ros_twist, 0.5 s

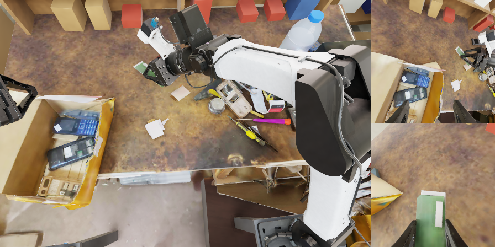R 449 14 72, 30 67 -68, 74 -61 -29, 38. L 286 226 258, 63 -20 -75, 6 -95 31, 58. Camera 86 -17 590, 36 -8 -93, -11 -99 4

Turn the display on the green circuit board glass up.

right_twist: {linear: {x: -0.047, y: -0.023, z: 0.057}, angular: {x: 0.37, y: 0.17, z: -0.36}}
right_gripper: {position: 0.033}
left_twist: {linear: {x: 0.019, y: -0.109, z: -0.028}, angular: {x: -0.48, y: -0.18, z: 0.03}}
left_gripper: {position: 0.058}
